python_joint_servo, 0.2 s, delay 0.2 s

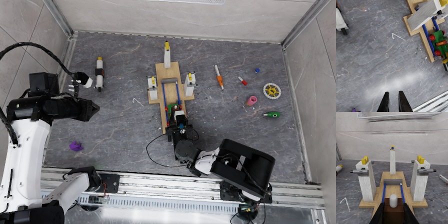R joints 66 113 31 81 55 1, 287 -6 124, 98 19 -2, 18 -98 -1, 25. L joints 12 66 63 -68 25 18, 250 286 197, 38 -35 -86, -23 -93 28, 13. Camera 23 20 829, 34 1 -94, 6 -100 1
right.servo_j([1.150, 1.975, 0.538, 1.417, 0.963, 0.023])
right.gripper.move(0.025)
left.servo_j([0.206, 1.158, 1.097, -1.181, 0.429, 0.307])
left.gripper.move(0.013)

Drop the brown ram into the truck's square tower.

right.servo_j([1.148, 1.980, 0.537, 1.425, 0.961, 0.024])
right.gripper.move(0.048)
left.gripper.move(0.012)
